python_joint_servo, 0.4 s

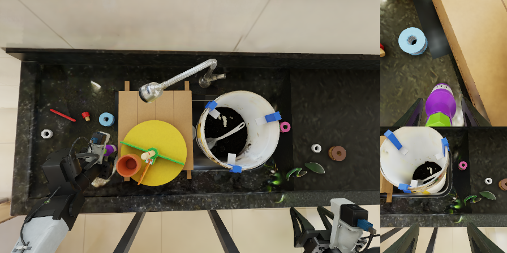R joints -26 68 62 -52 -14 -22, 287 -321 260, 57 0 -82, 0 -100 0, 69. L joints 5 113 58 -7 11 21, 428 232 52, 48 -16 -86, -33 -94 -1, 55. Camera 459 -10 692, 8 -7 -99, -1 -100 6
right.servo_j([-0.448, 1.194, 1.084, -0.903, -0.252, -0.377])
right.gripper.move(0.069)
left.servo_j([0.082, 1.970, 1.016, -0.120, 0.197, 0.368])
left.gripper.move(0.055)

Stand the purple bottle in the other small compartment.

right.gripper.move(0.068)
left.servo_j([0.081, 1.979, 1.020, -0.117, 0.183, 0.348])
